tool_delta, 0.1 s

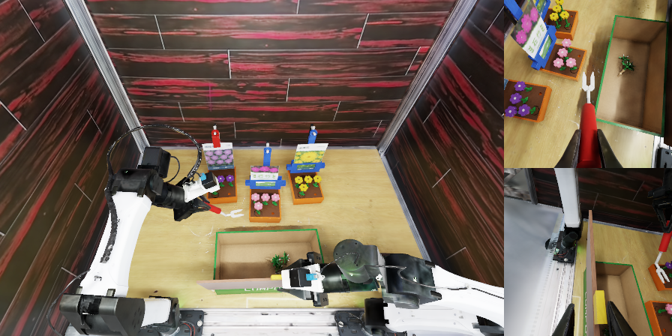R 67 599 159, -88 47 7, -4 -22 98, 33. L -133 626 371, 63 75 21, 26 6 -96, 18. Camera 914, 0 78 63, 100 0 0

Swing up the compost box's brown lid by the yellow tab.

R500500500500500500499 L504493494500507496486
